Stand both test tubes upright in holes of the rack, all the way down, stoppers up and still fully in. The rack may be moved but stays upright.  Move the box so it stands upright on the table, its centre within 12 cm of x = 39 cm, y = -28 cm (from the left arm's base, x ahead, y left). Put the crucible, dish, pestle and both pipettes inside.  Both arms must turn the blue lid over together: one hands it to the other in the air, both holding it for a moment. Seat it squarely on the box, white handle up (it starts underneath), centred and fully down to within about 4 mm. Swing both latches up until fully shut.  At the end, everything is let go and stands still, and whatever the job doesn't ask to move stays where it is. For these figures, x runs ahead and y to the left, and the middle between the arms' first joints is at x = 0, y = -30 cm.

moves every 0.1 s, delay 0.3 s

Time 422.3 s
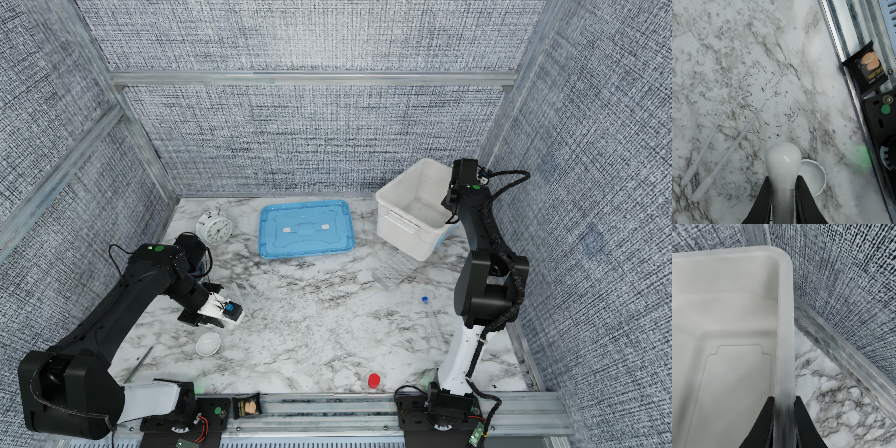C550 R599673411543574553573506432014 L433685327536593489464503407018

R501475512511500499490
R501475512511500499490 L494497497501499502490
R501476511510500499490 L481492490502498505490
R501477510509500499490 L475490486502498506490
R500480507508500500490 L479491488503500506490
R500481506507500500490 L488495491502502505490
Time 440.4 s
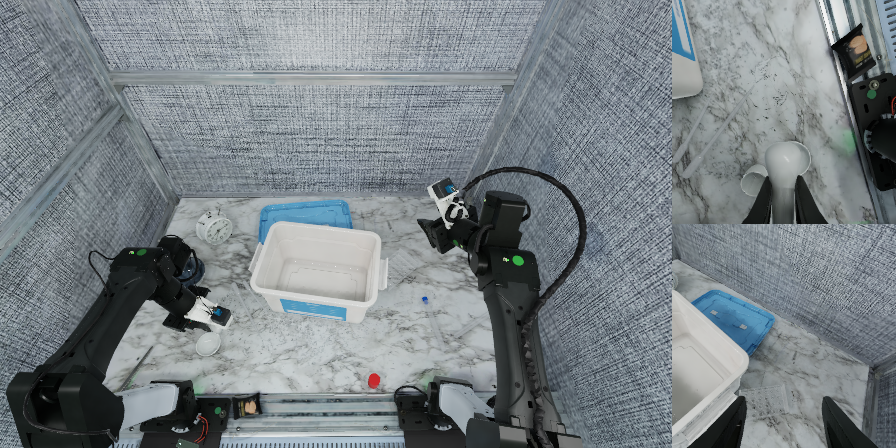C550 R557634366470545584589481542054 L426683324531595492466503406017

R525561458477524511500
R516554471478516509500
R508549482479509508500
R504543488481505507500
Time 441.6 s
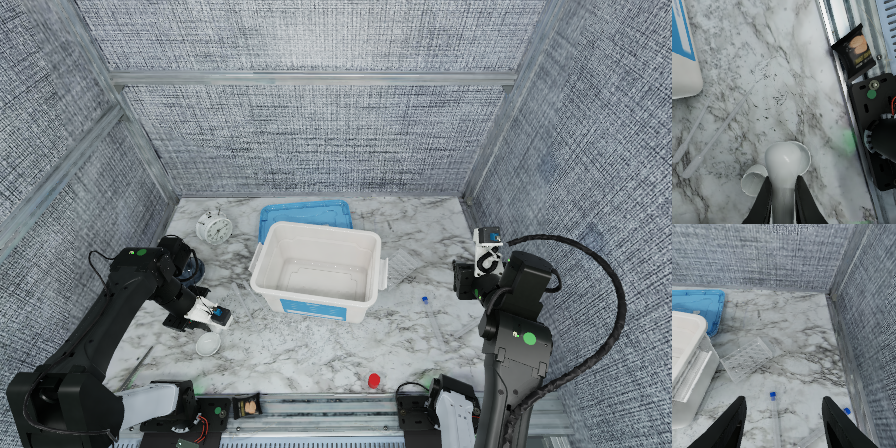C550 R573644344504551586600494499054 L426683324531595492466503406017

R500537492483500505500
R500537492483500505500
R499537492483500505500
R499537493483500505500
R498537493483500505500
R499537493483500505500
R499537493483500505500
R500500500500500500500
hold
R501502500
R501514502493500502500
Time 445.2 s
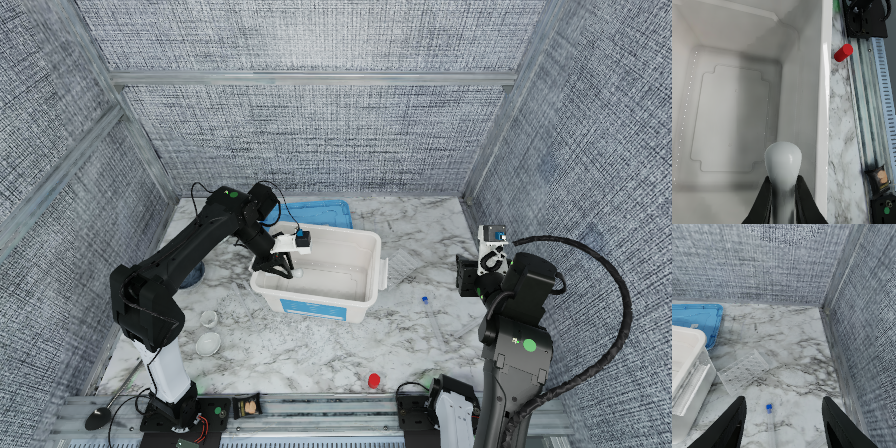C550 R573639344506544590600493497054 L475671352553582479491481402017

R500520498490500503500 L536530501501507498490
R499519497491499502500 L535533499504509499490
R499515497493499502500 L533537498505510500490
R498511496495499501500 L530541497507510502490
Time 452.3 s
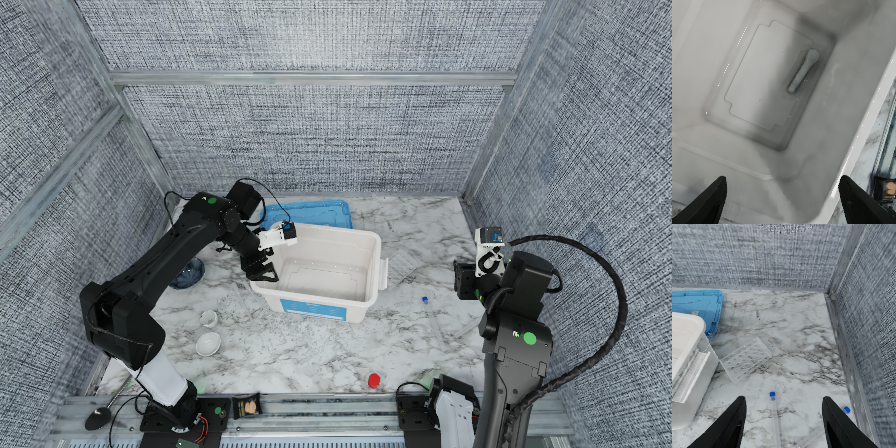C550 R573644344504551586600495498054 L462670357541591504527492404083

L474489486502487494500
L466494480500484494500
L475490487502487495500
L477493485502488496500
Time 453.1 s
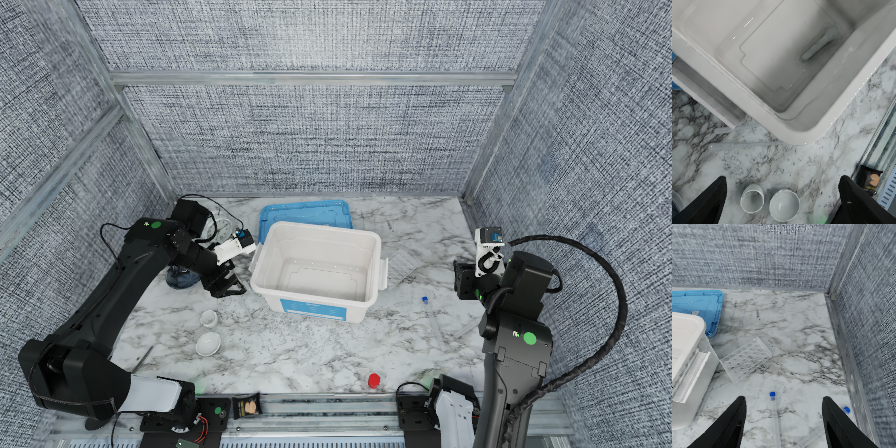C550 R573644344504551586600495498054 L441670348543589515551490415083

L477514484500488505500
L472522479499485507500
L478513486501488506500
L480514489501488507500
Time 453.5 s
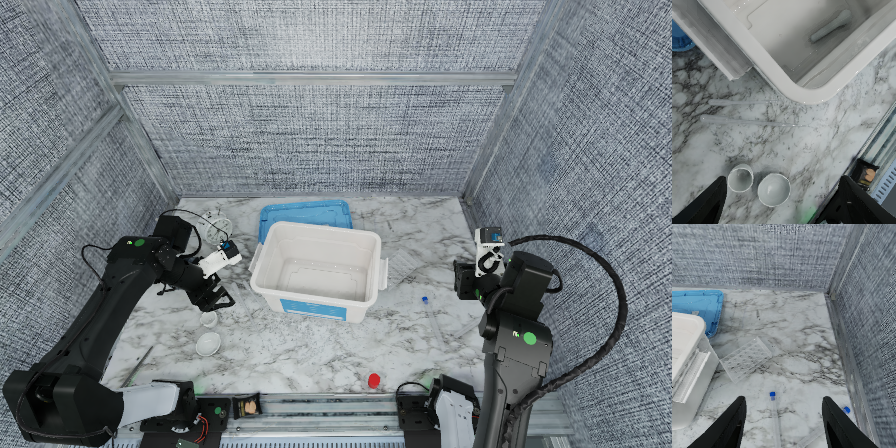C550 R573644344504551586600495498054 L433675340539590517562487423083

L479518489501488509500
L476527483499486511500
L480518488501488509500
L480518491502488509500
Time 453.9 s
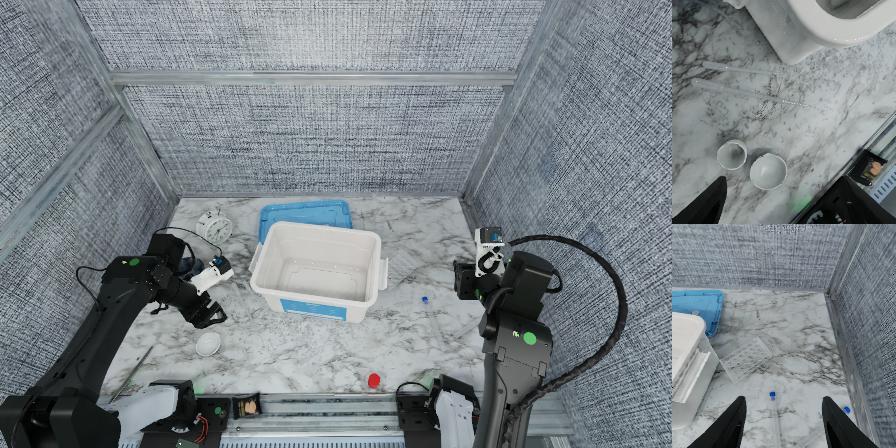C550 R573644344504551586600495498054 L427682333532593517570489430083

L479522492502487510500
L478529488500486510500
L482519493501489508500
L486516500503491506500
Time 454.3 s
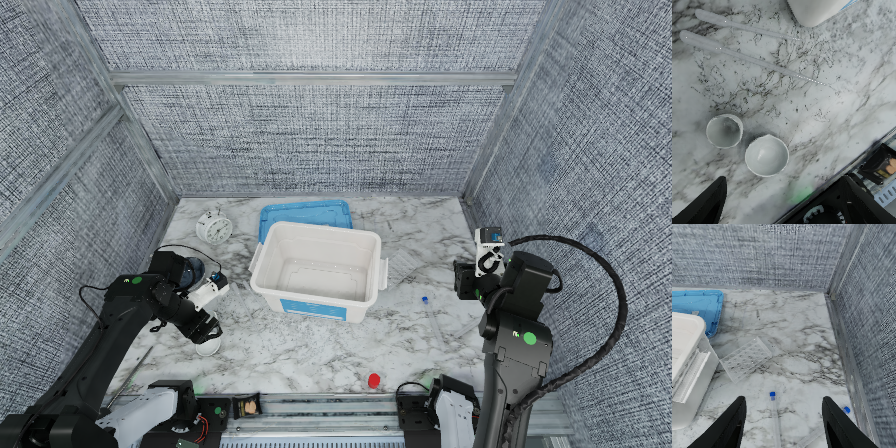C550 R573644344504551586600495498054 L422691327522596515577493436083

L489516504504492505500
L490519502504493504500
L491516503504494503500
L493511506505495503500
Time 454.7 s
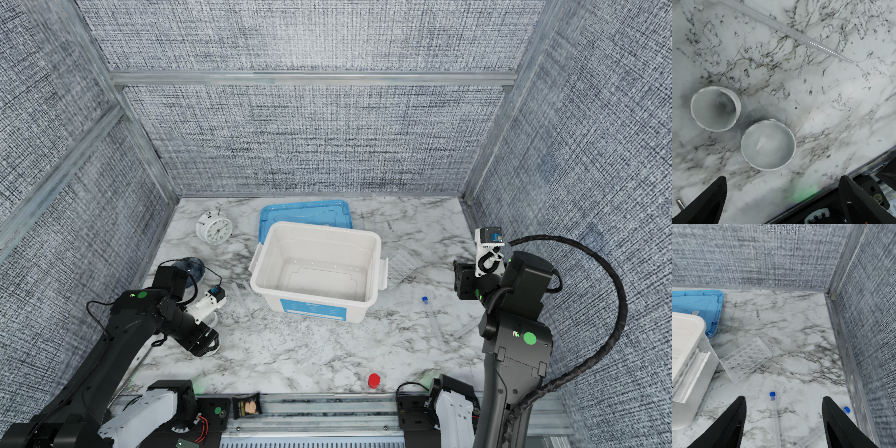C550 R573644344504551586600495498054 L418699323514598513581496442083

L494508508505495502500
L495506508505496502500
L496505507504496501500
L496505507504496501500
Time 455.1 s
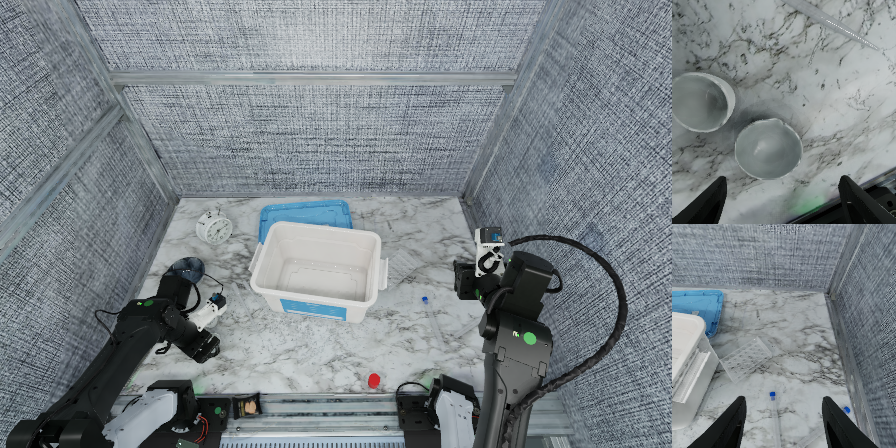C550 R573644344504551586600495498054 L417706321511599513583498444083

L496506506504496501500
L496506505503496501500
L496503505503497501500
L497500506503497501500
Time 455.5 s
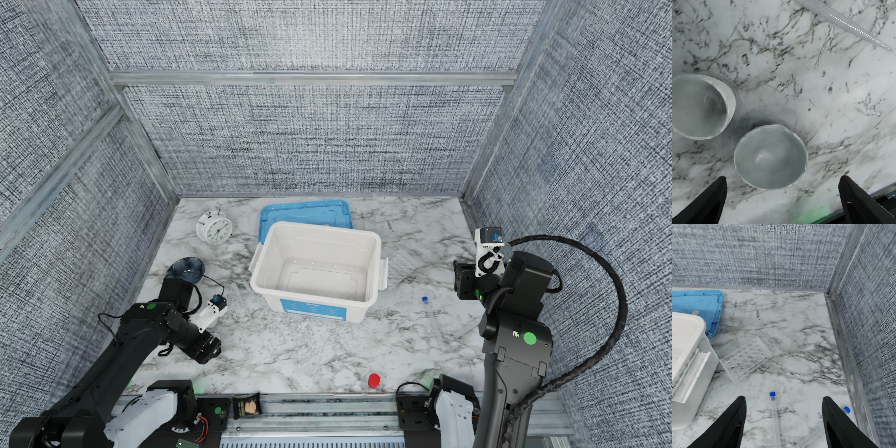C550 R573644344504551586600495498054 L416709322511598514583499445083

L497498506503497501500
L497498504502497501500
L497498504502497501500
L497498503502497501500
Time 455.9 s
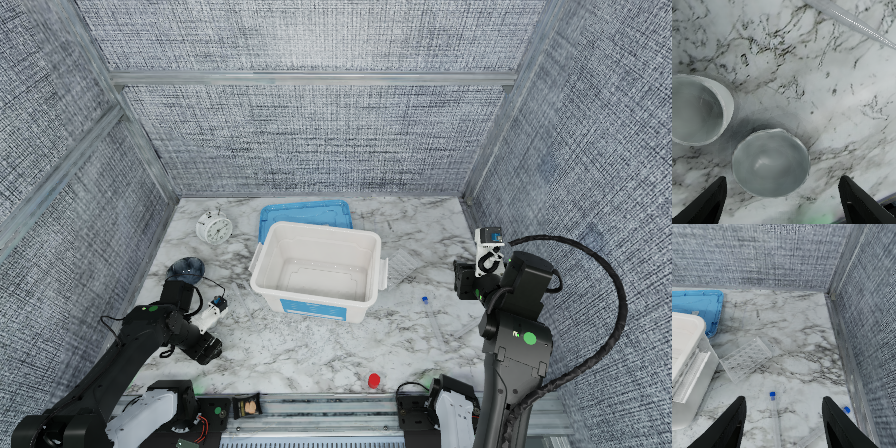C550 R573644344504551586600495498054 L416710322511598515583500445083

L497498503502497501500
L497498503502497501500
L497499503501497501500
L497498503502497501500
L497498503501497501500
L497498503501497500500
L498498503
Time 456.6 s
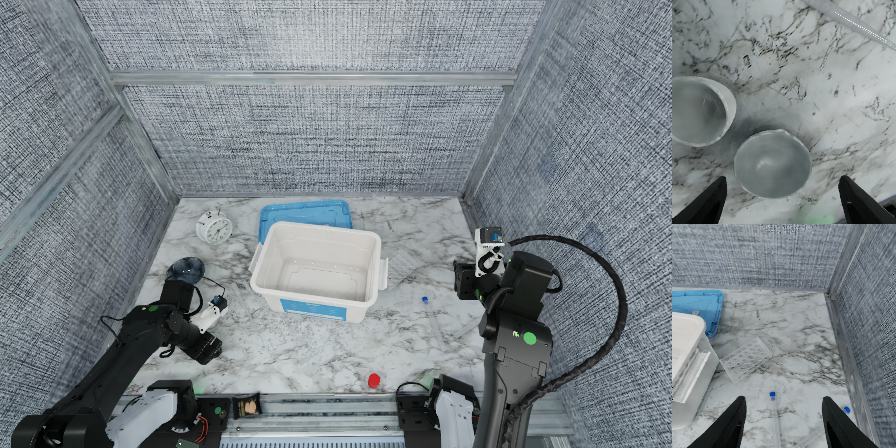C550 R573644344504551586600495498054 L416710322510598516584500445083

L498498503
L498498503
L498498503
L498498503
L498498503
L497504504
L497509505501498501500
L498510504
L498510504
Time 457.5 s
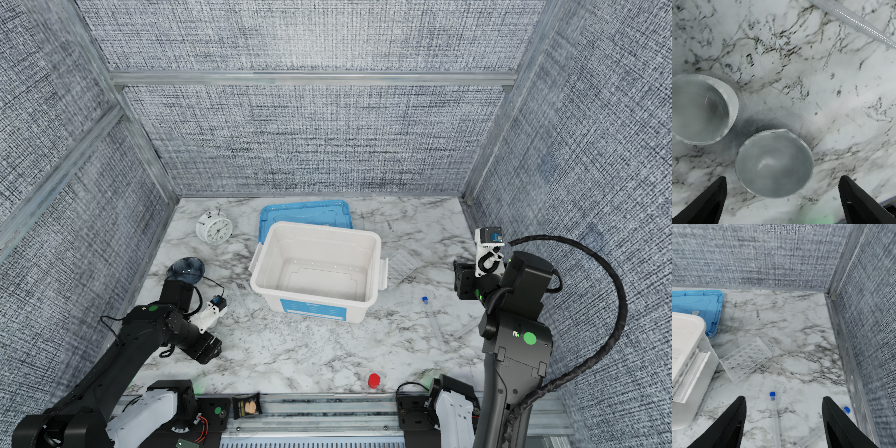C550 R573644344504551586600495498054 L416710323510598516584500446083

L499508505
L499509504
L499509503
L499509503
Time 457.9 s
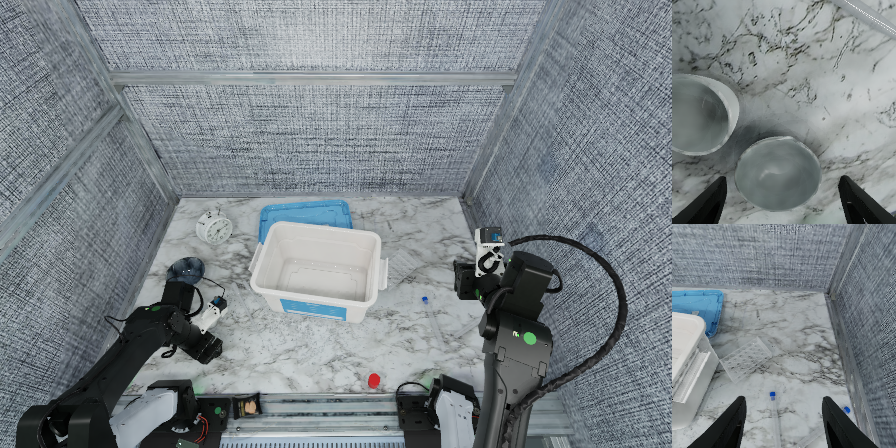C550 R573644344504551586600495498054 L415713323509598515585500447083

L499508503
L499506502
L499503502
L499501502
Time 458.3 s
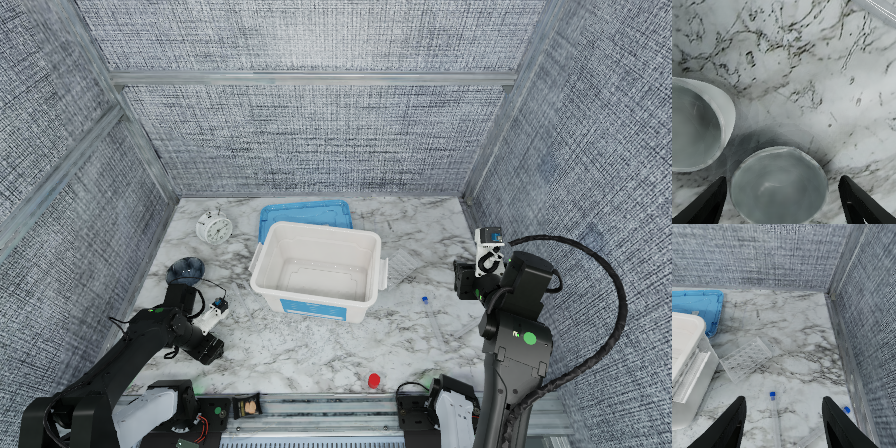C550 R573644344504551586600495498054 L415716323509598516585500447083

L499500502
L499500501500500501460
L499500500500500501460
L499500500500500501460
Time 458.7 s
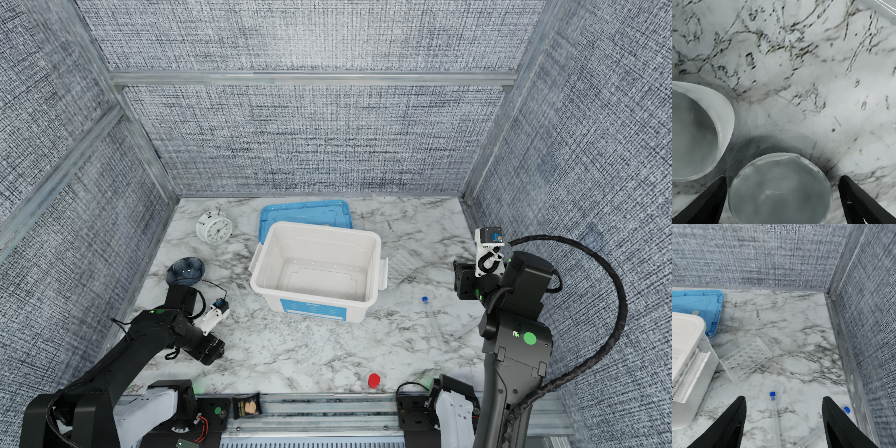C550 R573644344504551586600495498054 L415717324509598516585501447083

L499500500500500501460
L499500500500500501460
L499500500500500501460
hold
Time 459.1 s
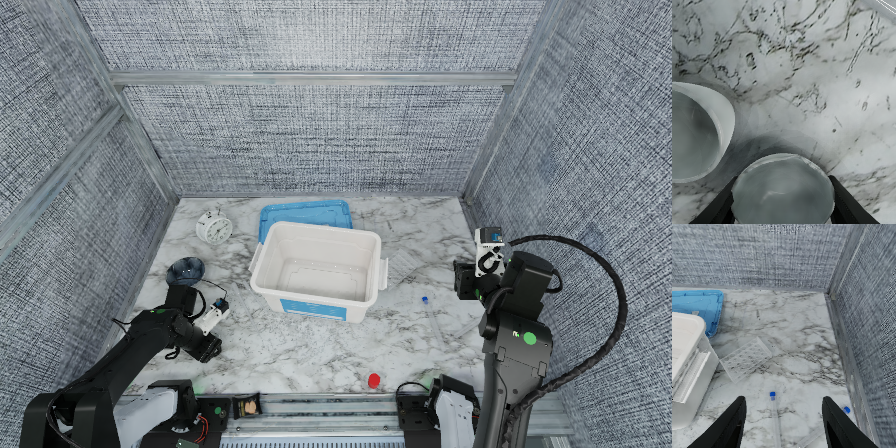C550 R573644344504551586600495498054 L415718324509598516585501447063

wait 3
L499486500
L499472500
L504453503
L510440507501499499490
L522439508499498498490
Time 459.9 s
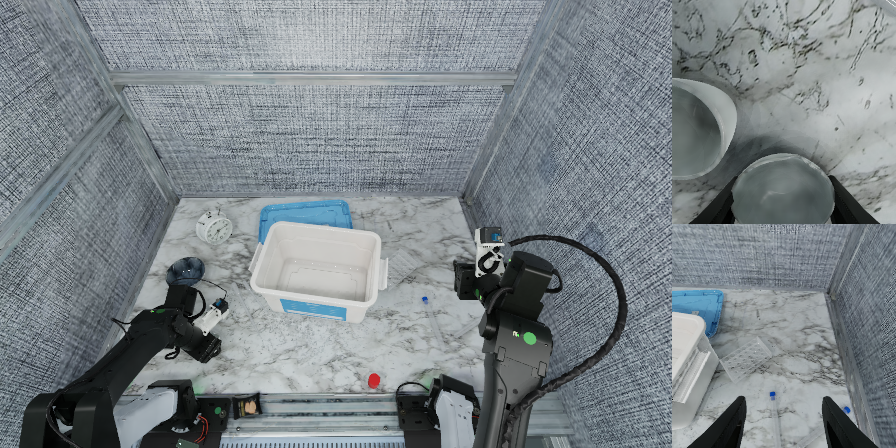C550 R573644344504551586600495498054 L415717324508598516585501448063

L530443506497496497490
L537447506495494497490
L538449508495491497490
L538448511495490497490
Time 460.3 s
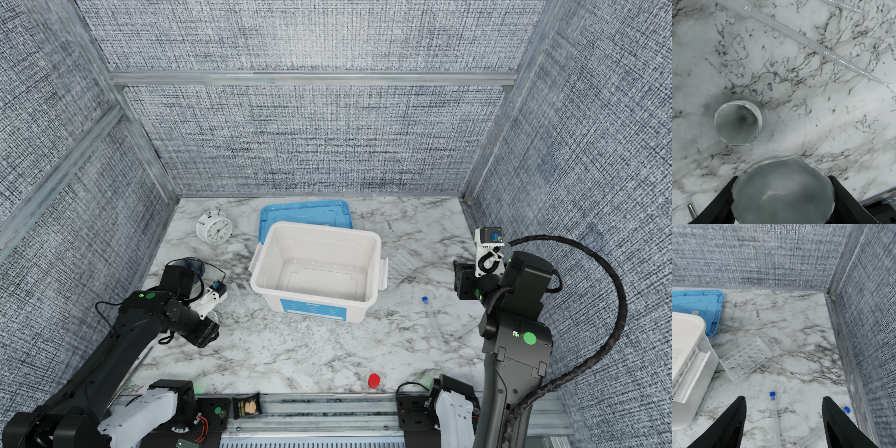C550 R573644344504551586600495498054 L417701328507598520585504447063

L536448513496489497490
L536449514496489498490
L537450514496489498490
L535462515496490499490
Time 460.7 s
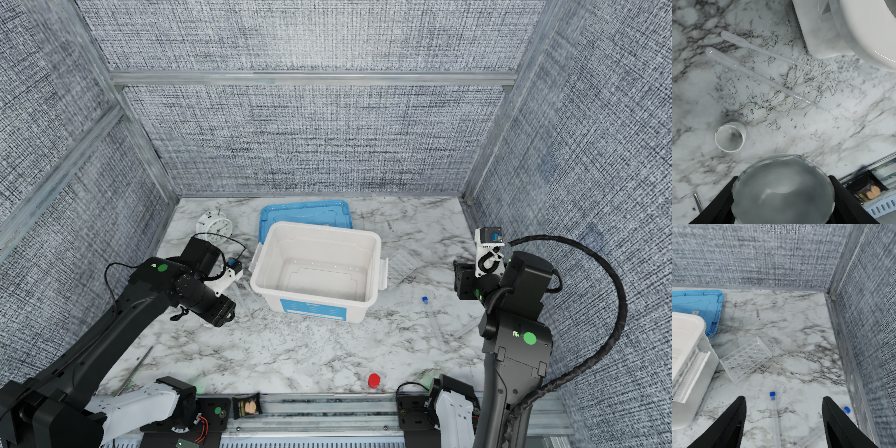C550 R573644344504551586600495498054 L432682335510598519586501449063

L532473515496490500490
L529482515496490501490
L529492519496491502490
L529499522497492503490
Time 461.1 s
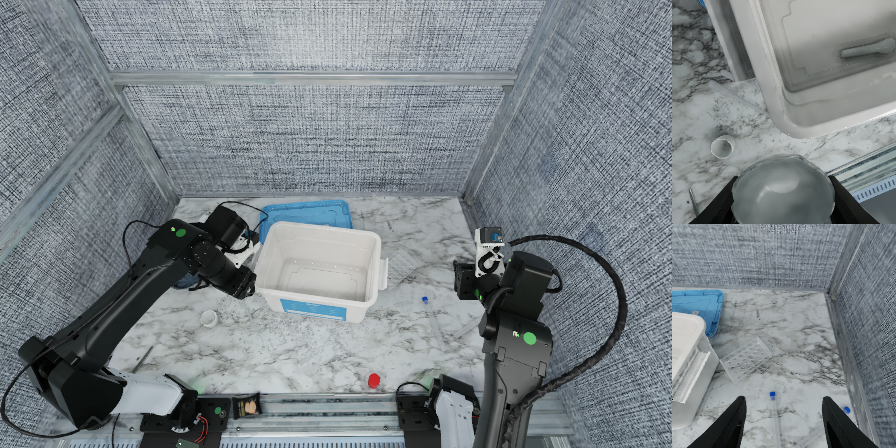C550 R573644344504551586600495498054 L446667342511598518589498455063

L528505524497492503490
L527510525498493503490
L526513526498493503490
L525514526499493503490
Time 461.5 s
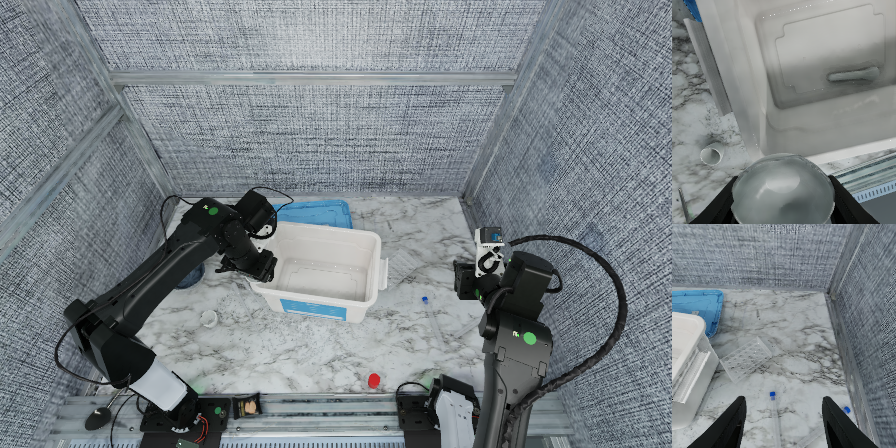C550 R573644344504551586600495498054 L456666350508599515592499462063

L524520523500492502490
L523526519500490501490
L522528517501490500490
L519533513503488498490
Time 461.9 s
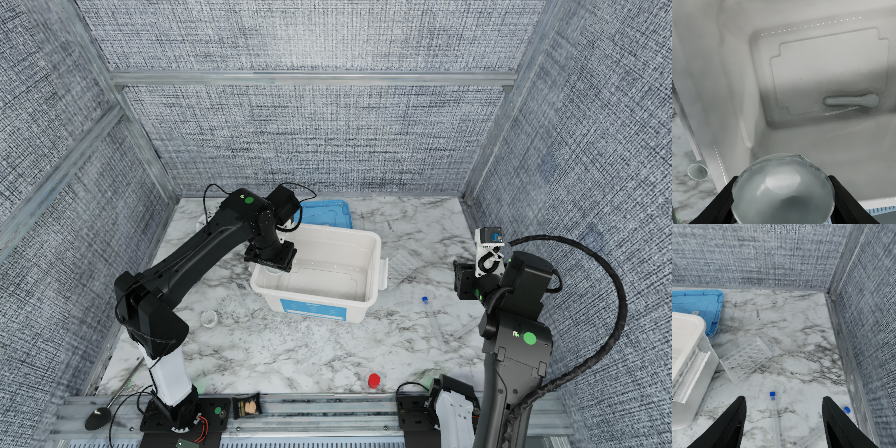C550 R573644344504551586600495498054 L465672359503599513595502468063

L516538508504487497490
L513541504504485496490
L513538504506486495490
L514536507508487493490
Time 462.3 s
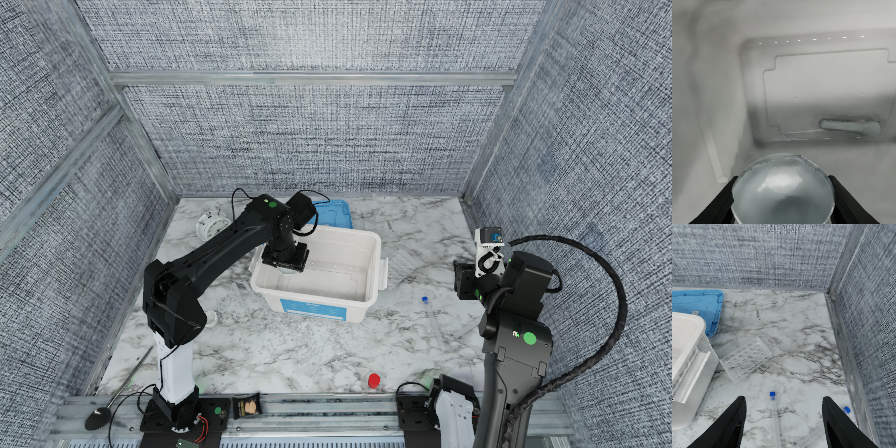C550 R573644344504551586600495498054 L471683363499599512597503478063

L512530507508490494490
L511525508507493494490
L510519509507496494490
L508519507505497495490
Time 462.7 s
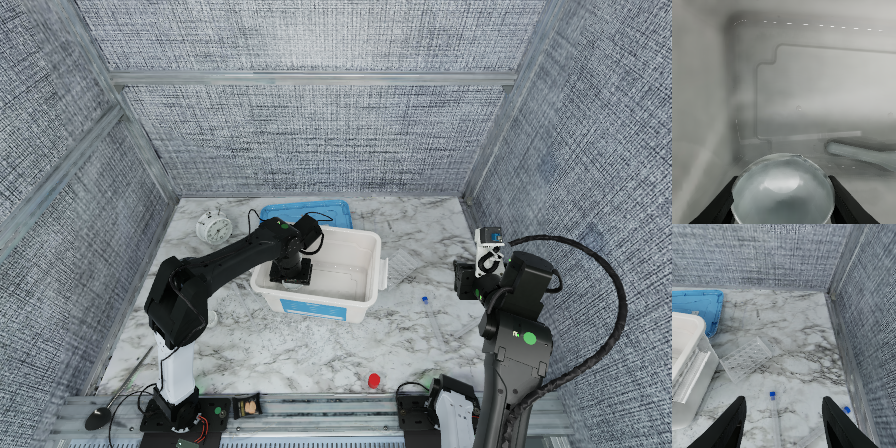C550 R573644344504551586600495498054 L472700361498599512599503490063

L506515505504499497490
L506512505503499498490
L505512504
L504514502
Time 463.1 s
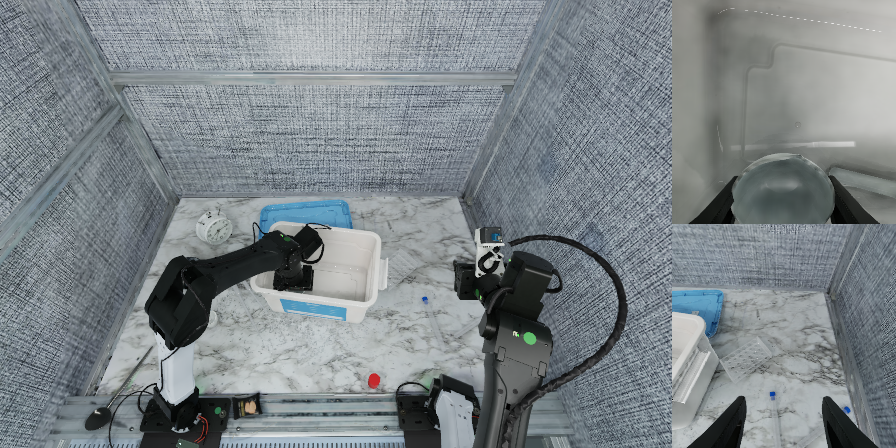C550 R573644344504551586600495498054 L473708362501599516600500495063

L502515499
L502513499
L502509499
L502509500
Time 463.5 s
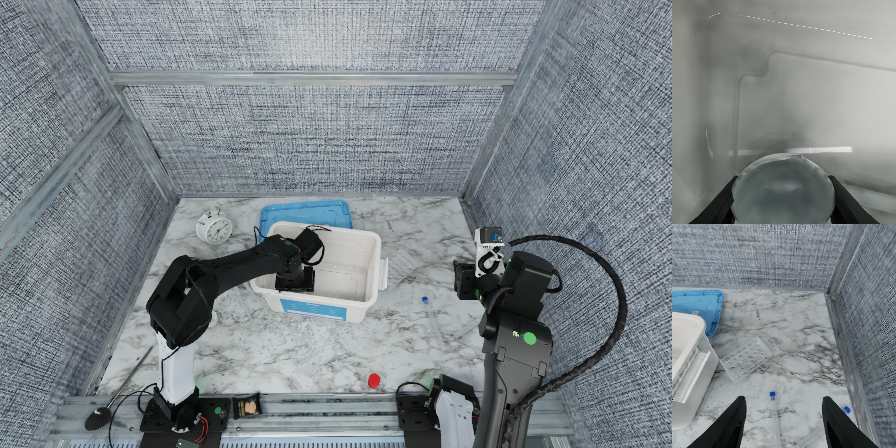C550 R573644344504551586600495498054 L474711363502598518600499496063

L501510499
L501510498
L500508498
L501506499
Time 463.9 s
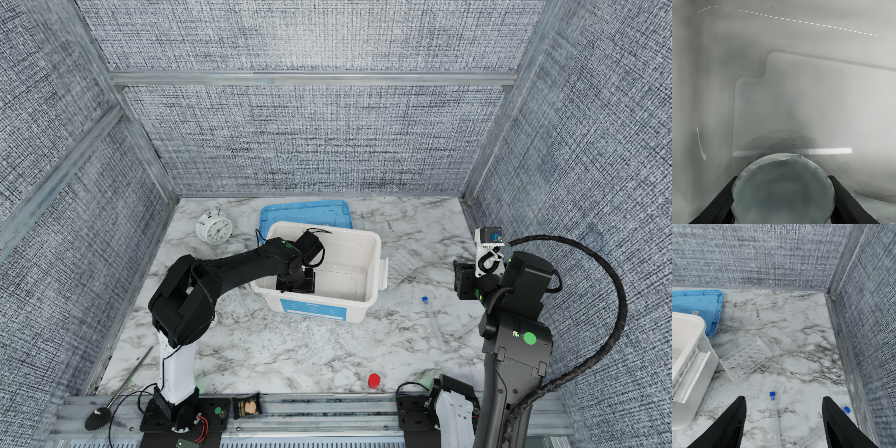C550 R573644344504551586600495498054 L474713364502598518600498497063

L501504499500501500514
L501504498500501501514
L500504498499501501513
L500503498
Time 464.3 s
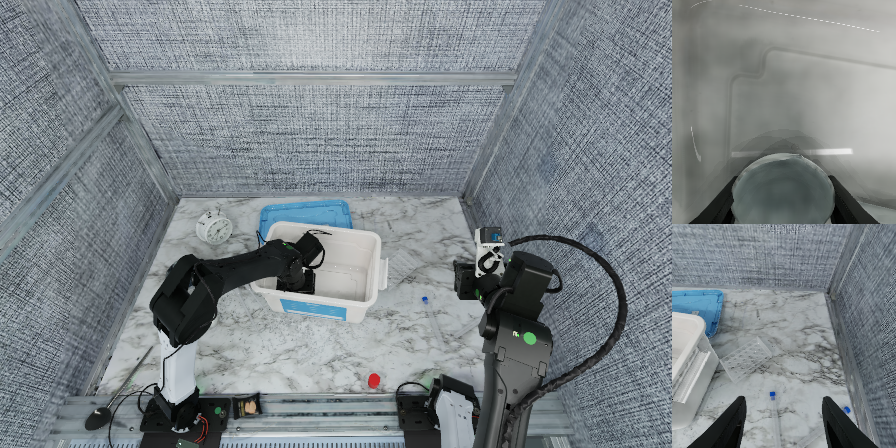C550 R573644344504551586600495498054 L474715364503598518600498497063

L500503498
L500503498
L500503498
L500503498
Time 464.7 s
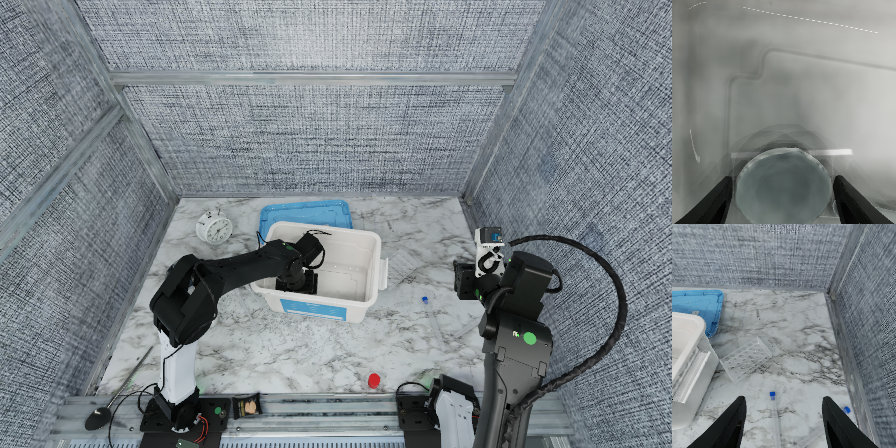C550 R573644344504551586600495498054 L474715364503598519600498497075

L500503498
L500502498
hold
hold
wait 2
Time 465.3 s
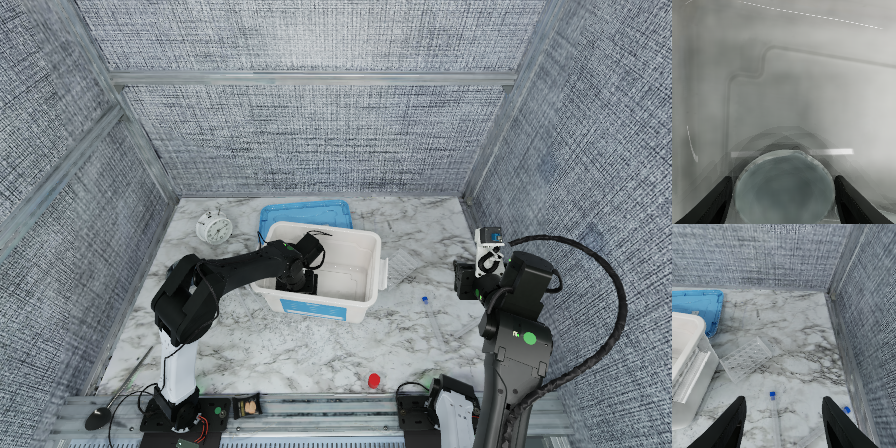C550 R573644344504551586600495498054 L474716364502598518600499496075

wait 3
L500484499
L500468499
L500447500
L501430502503501499500
L495421498505503501500
L488416493506505503500
L479418487508508507486
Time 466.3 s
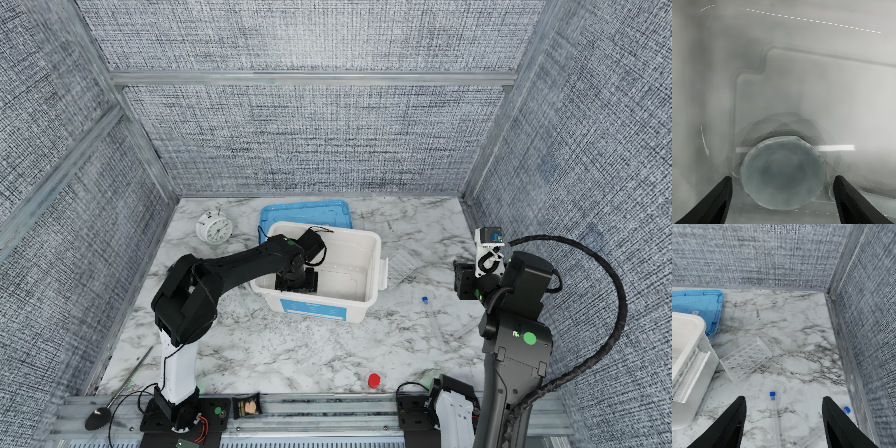C550 R573644344504551586600495498054 L474712363500599516600500496075

L472421485510510510486
L467423483512512513492
L465423483513513514500
L461425484515514514500
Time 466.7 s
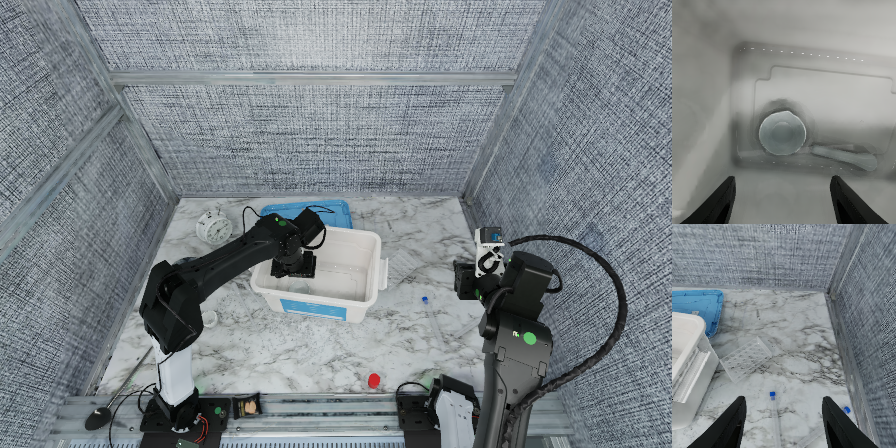C550 R573644344504551586600495498054 L474688363499598522600503491067

L457427483515514514500
L451443482514514512500
L450456483513514508500
L451470484511513506500
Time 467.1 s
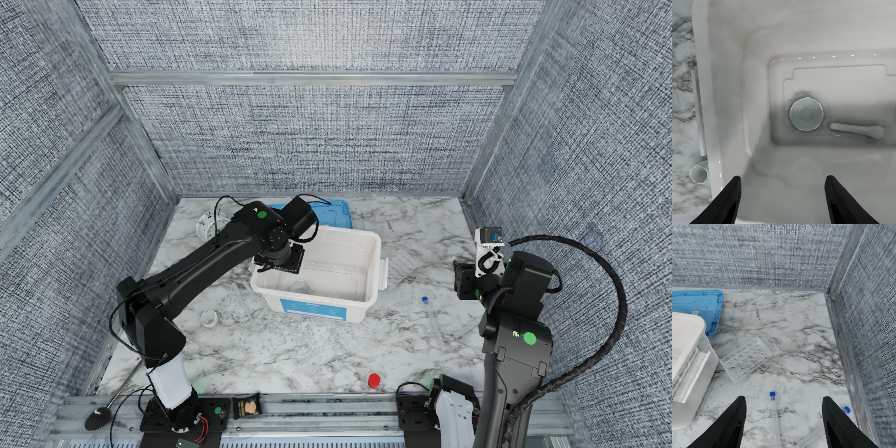C550 R573644344504551586600495498054 L466668359492594534596516479062

L455489489509511502500
L460503495508509498500
L464513497507509495500
L473516499507509491500
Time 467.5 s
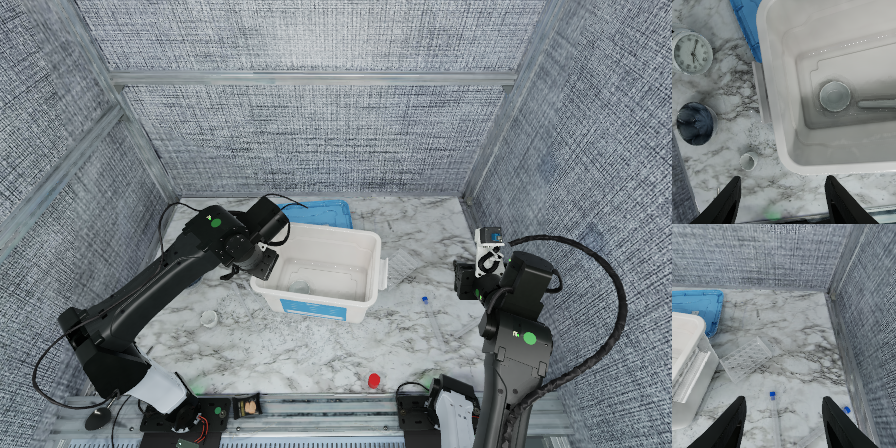C550 R573644344504551586600495498054 L452656351490590543591526467062

L479517501507509489500
L483519502506509488500
L484521503506509487500
L485521503506509487500
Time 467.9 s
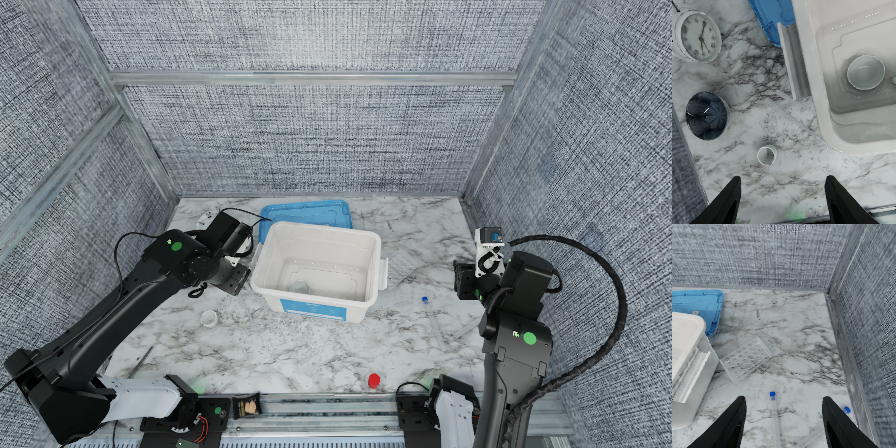C550 R573644344504551586600495498054 L437664347492589544589526463062

L485521503507510487500
L486519504508510487500
L485520504508511487500
L486520505508511488500
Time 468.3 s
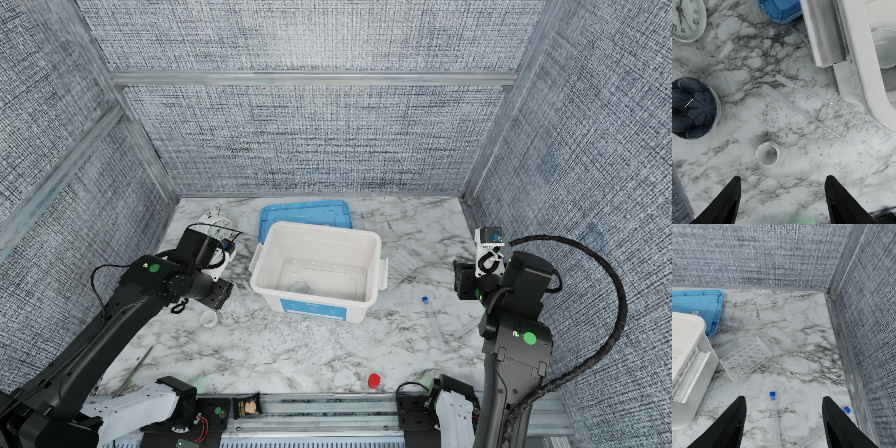C550 R573644344504551586600495498054 L427676344500591542590518459062

L487521505508511489500
L488522506509512489500
L489520507509512490500
L495517509510511492500
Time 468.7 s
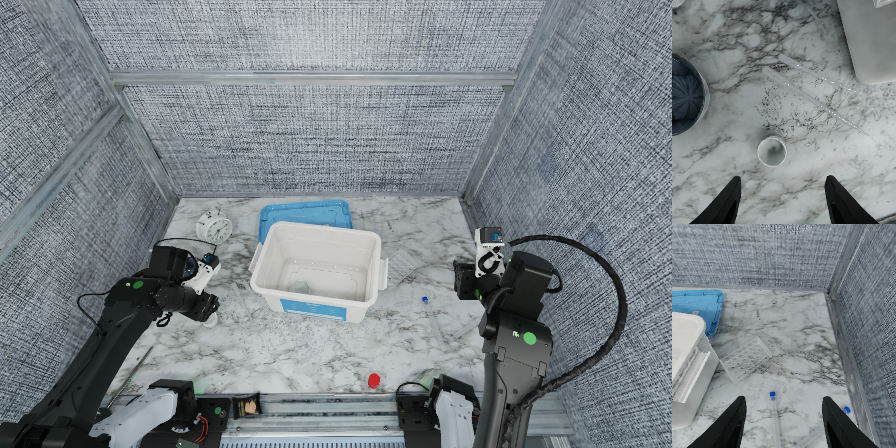C550 R573644344504551586600495498054 L418687341510591539590509457062

L500515511511510494500
L503514512510508496500
L501510512509505497500
L500505513509504497500
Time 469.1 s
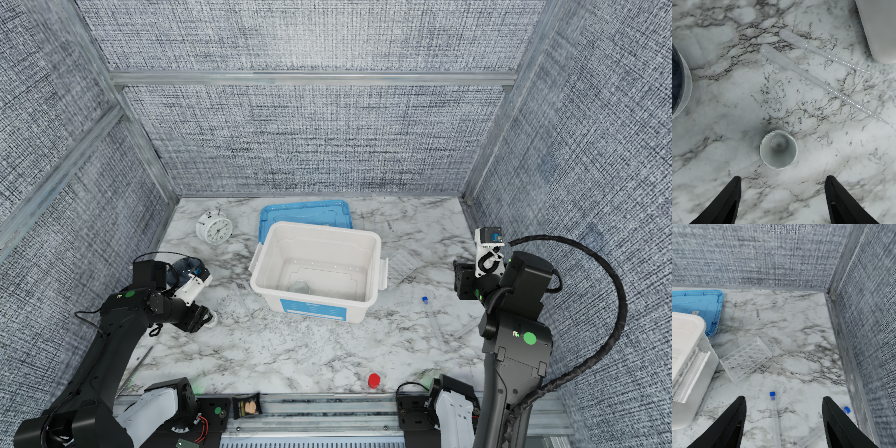C550 R573644344504551586600495498054 L412697339519591538588501453062

L500503513509502497500
L501502512508502498500
L502502511507502498500
L502502510507501498500
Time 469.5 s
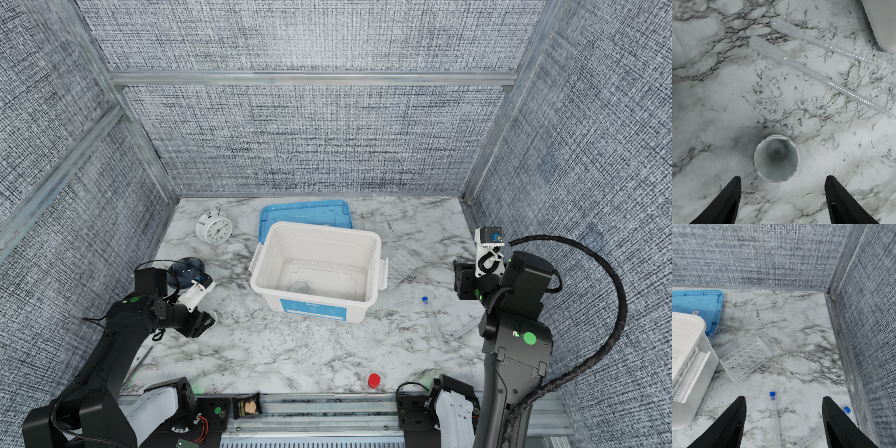C550 R573644344504551586600495498054 L412703339522590538586501449062

L502503510507501498500
L502502509506501497500
L502498510506501497500
L502495510506501497500
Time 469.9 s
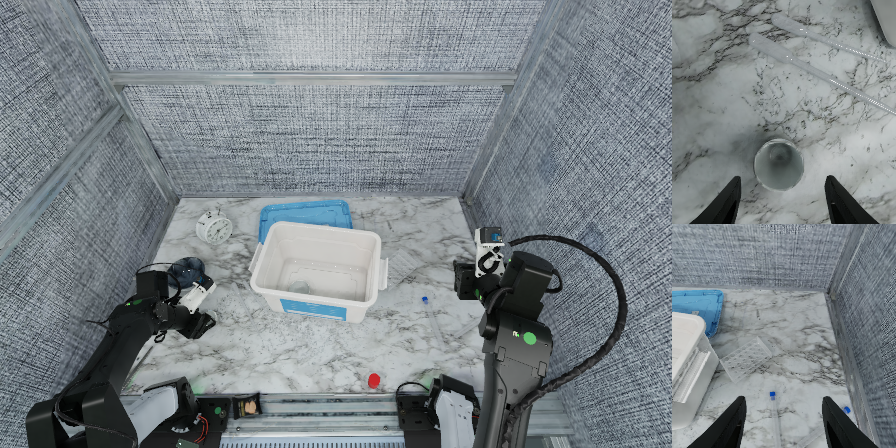C550 R573644344504551586600495498054 L412706339522589539586501448062

L502494509507501498500
L502494508506501498500
L502494508506501498500
L502494508506501498500
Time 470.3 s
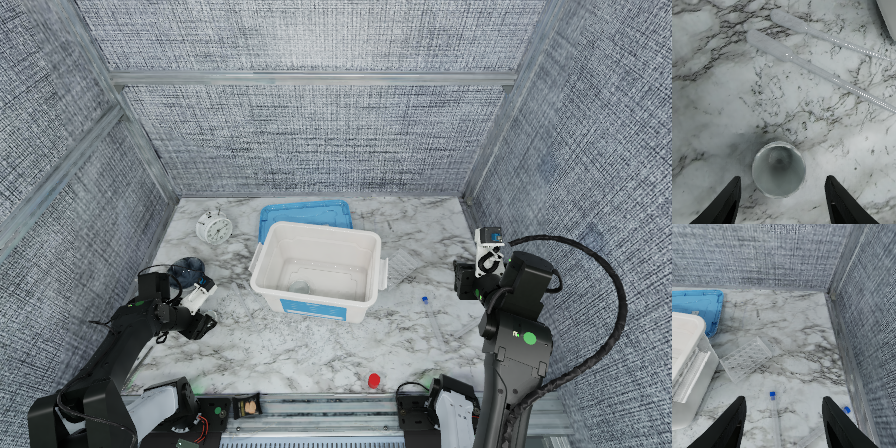C550 R573644344504551586600495498054 L412707339523589539586501448062

L502494508506501498500
L502494508506501498500
L502494507506501498500
L502494507505501498500
L502494507505501498500
L502494507506501497500
L502494507506501498500
L502494507505500497500
L502493507505500498500
L502493508506500498500
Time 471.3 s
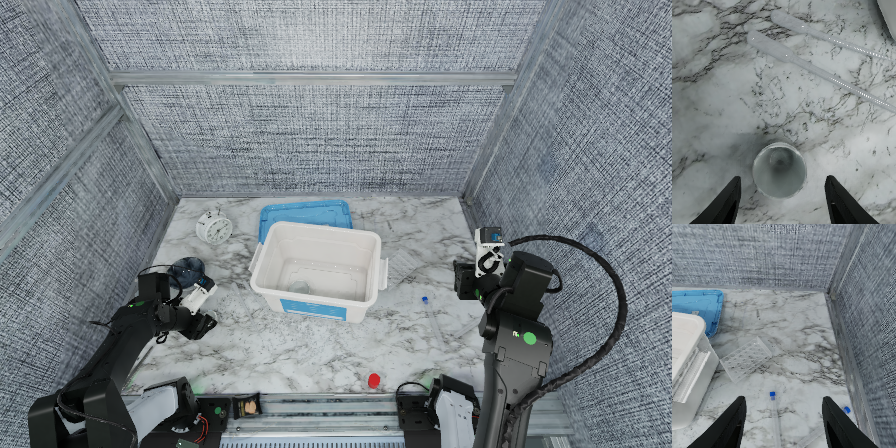C550 R573644344504551586600495498054 L412708340523589540585502448062

L502493508506500498500
L502493508506500498500
L502493507505500498500
L502493507505500498500
L502494507505501498500
L502494506505501498500
L502494506505500498500
L502494506504500498500
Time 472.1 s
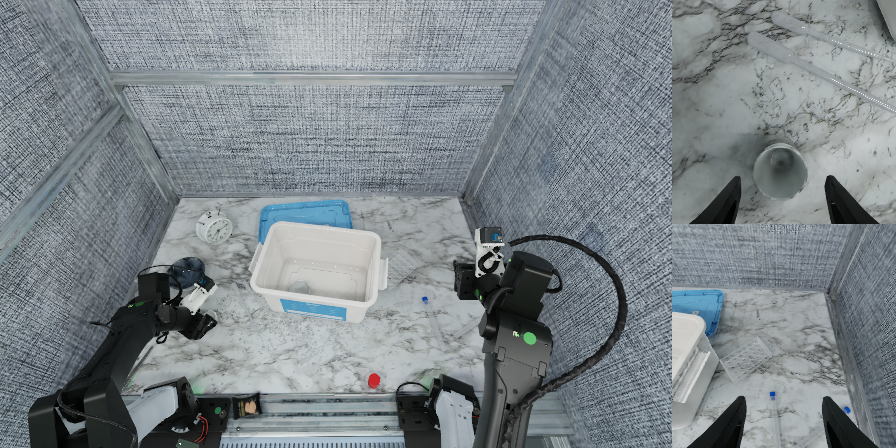C550 R573644344504551586600495498054 L412708340523589540585502448062

L502494505504500498500
L502494505504500498500
L502494505504500498500
L502494505504500498500
L502494505504500498500
L502501506504500498500
L502507506504500498500
L501510504
